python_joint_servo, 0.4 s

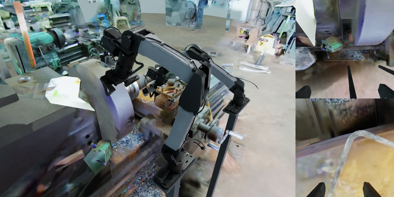R joints 18 150 112 -35 -6 -60, 513 -130 990, 22 18 -96, 96 -24 18, 52. L joints 12 77 99 -85 6 12, 275 356 1385, 44 0 -90, -1 -100 -1, 92. Camera -275 763 1787, 57 -60 -56, -73 -68 0
right.servo_j([0.306, 2.619, 1.948, -0.614, -0.102, -1.046])
right.gripper.move(0.052)
left.servo_j([0.210, 1.350, 1.724, -1.482, 0.098, 0.205])
left.gripper.move(0.092)

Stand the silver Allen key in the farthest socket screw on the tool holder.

right.servo_j([0.305, 2.646, 1.960, -0.628, -0.107, -1.053])
right.gripper.move(0.053)
